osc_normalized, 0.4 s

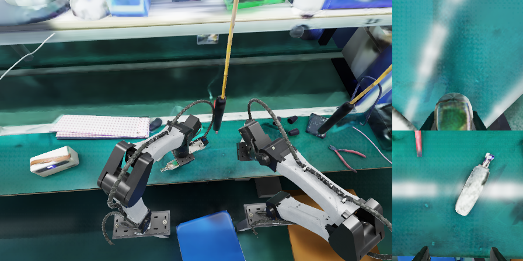R 227 -168 128, 45 1 -89, 0 -100 -1, 58. L 236 85 47, -1 2 -100, -91 -42 0, 32. Camera -87 49 895, 47 -3 -88, -7 -100 0

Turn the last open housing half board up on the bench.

[-0.005, 0.005, -0.002, 0.011, 0.002, 0.001, -0.24, 0.008, 0.002, -0.109, 0.023, 0.028, 0.038, 0.42]
